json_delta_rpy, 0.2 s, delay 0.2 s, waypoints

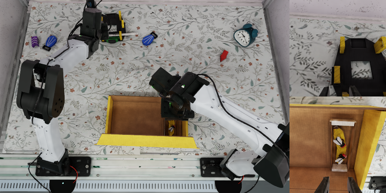R 171 -95 122, -5 1 -100, -2 -100 -1, 28. L 561 207 84, 77 7 -63, 9 -100 0, 24. Camera -6 11 867, 31 -1 -95, 1 -100 1

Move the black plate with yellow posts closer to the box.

{"right": {"position": {"x": 0.3, "y": -0.5, "z": -0.1}, "rotation": {"roll": 0.2, "pitch": -0.4, "yaw": 0.2}, "grip": 0.29}, "left": {"position": {"x": 2.1, "y": 0.6, "z": -10.1}, "rotation": {"roll": 0.0, "pitch": 1.3, "yaw": -0.1}}}
